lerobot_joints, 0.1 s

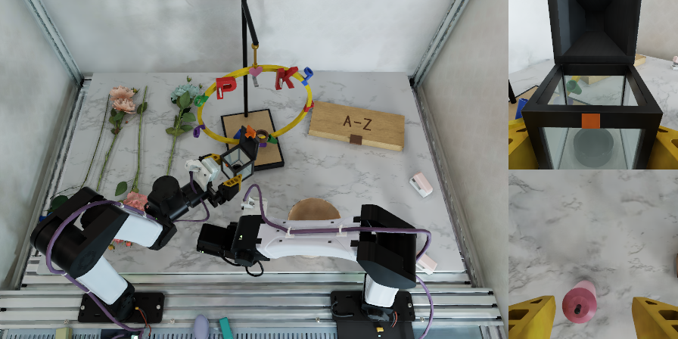R joints 78 100 69 -55 32 82, 161 -13 80, 52 -7 -85, -12 -99 1, 51. L joints -32 94 20 72 17 1, 305 43 152, 63 -77 -3, -77 -63 0, 61. Camera -158 -9 950, 50 -1 -87, -1 -100 1
{"right_j1.pos": 77.8, "right_j2.pos": 100.4, "right_j3.pos": 68.9, "right_j4.pos": -54.6, "right_j5.pos": 31.7, "right_j6.pos": 81.8, "right_grip.pos": 55, "left_j1.pos": -32.3, "left_j2.pos": 93.7, "left_j3.pos": 20.2, "left_j4.pos": 71.8, "left_j5.pos": 17.1, "left_j6.pos": 1.4, "left_grip.pos": 66}

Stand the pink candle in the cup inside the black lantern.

{"right_j1.pos": 76.9, "right_j2.pos": 103.2, "right_j3.pos": 71.1, "right_j4.pos": -53.9, "right_j5.pos": 31.0, "right_j6.pos": 81.5, "right_grip.pos": 53, "left_j1.pos": -32.3, "left_j2.pos": 93.7, "left_j3.pos": 20.2, "left_j4.pos": 71.8, "left_j5.pos": 17.1, "left_j6.pos": 1.4, "left_grip.pos": 22}
